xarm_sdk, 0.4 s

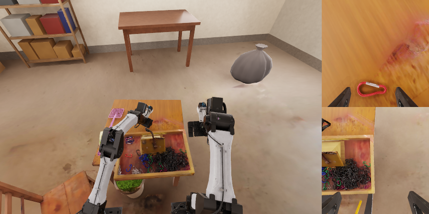R 273 -278 302, 48 0 -88, -2 -100 -1, 95. L 564 -3 14, 43 -26 -86, -56 -83 -3, 64. Camera -114 -64 876, 70 -4 -72, -7 -100 0
right.set_servo_cartesian([272.6, -278.3, 301.9, -179.5, -28.7, -1.5])
right.set_gripper_position(850)
left.set_servo_cartesian([563.9, -3.5, 14.0, -178.1, -30.2, -35.0])
left.set_gripper_position(579)

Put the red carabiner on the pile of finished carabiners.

right.set_servo_cartesian([272.6, -278.2, 302.0, -179.5, -28.7, -1.4])
left.set_servo_cartesian([568.7, -7.3, 15.6, -177.9, -31.5, -35.9])
left.set_gripper_position(585)
